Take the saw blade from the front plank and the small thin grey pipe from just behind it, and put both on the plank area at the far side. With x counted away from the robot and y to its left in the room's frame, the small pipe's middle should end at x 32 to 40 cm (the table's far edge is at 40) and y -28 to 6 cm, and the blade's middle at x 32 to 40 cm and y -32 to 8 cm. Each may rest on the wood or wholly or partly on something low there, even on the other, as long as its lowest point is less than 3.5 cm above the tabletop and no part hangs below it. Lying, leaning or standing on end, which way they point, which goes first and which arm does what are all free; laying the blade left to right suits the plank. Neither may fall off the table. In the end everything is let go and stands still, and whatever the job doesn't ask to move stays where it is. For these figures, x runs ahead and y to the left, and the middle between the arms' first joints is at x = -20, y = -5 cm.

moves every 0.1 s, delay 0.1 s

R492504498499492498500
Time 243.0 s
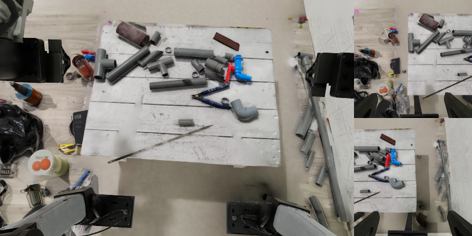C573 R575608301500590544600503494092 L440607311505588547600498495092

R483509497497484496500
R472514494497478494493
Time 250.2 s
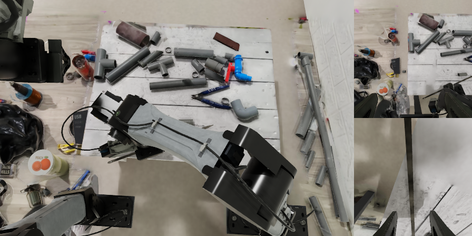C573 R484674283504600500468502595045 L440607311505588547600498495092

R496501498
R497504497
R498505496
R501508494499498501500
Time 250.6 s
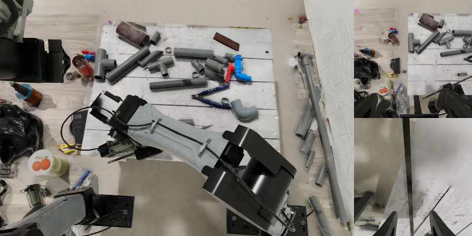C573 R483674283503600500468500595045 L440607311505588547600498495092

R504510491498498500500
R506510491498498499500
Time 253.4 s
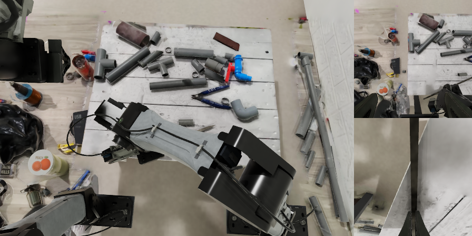C573 R484678281504600499466502594006 L440607311505588547600498495092

R501439520511507505495
R507437538514508507495
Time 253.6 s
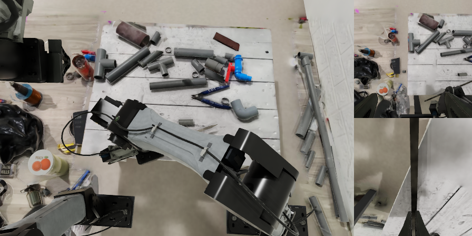C573 R484672280505600500467502594006 L440607311505588547600498495092

R515455547513508505495
R522472551512508503495
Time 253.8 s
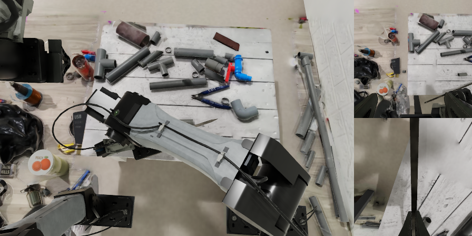C573 R484664285501600506471495595006 L440607311505588547600498495092

R524484548510506501495
R518487535508503501495
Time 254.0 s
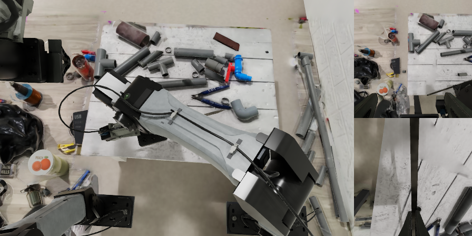C573 R488662292501600509476491597006 L440607311505588547600498495092

R516487536508502502495
R516487540509502502495
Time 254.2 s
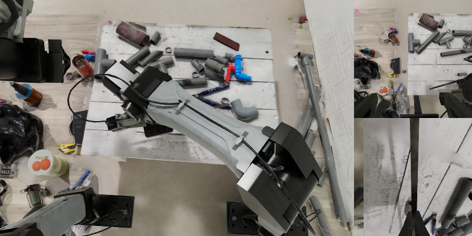C573 R491661297502599512478489597006 L440607311505588547600498495092

R519487546509503502495
R516488538508503502495
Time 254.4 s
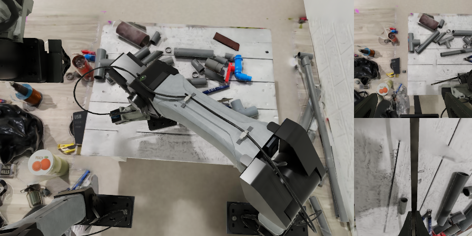C573 R493661303501599514480486597006 L440607311505588547600498495092

R516490537508502501495
R517493539508502500495
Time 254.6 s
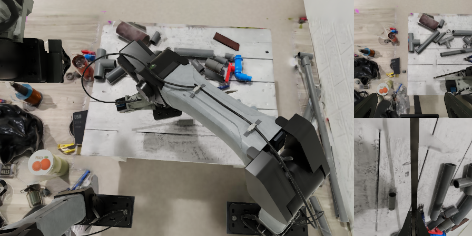C573 R496660308500598518482483597006 L440607311505588547600498495092

R520494546508503500495
R517496538506503499495
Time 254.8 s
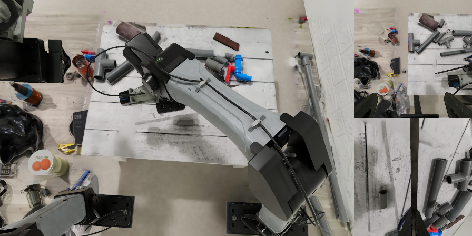C573 R498659314499598521484479596006 L440607311505588547600498495092

R518497537506503499495
R518496539507503500495
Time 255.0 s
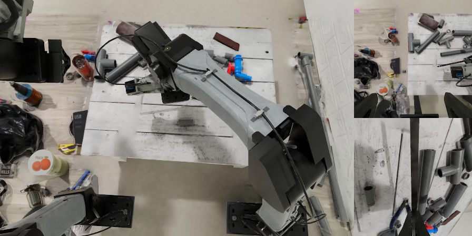C573 R501659319500597523486477596006 L440607311505588547600498495092

R521496545508504500495
R519496536506503499495
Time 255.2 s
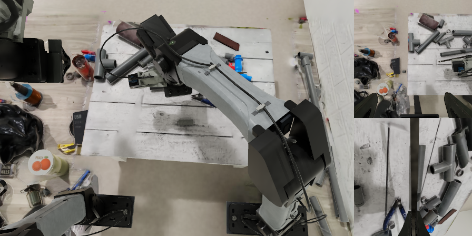C573 R503659325499596526488474596006 L440607311505588547600498495092

R519497536506503499495
R518496539506503499495
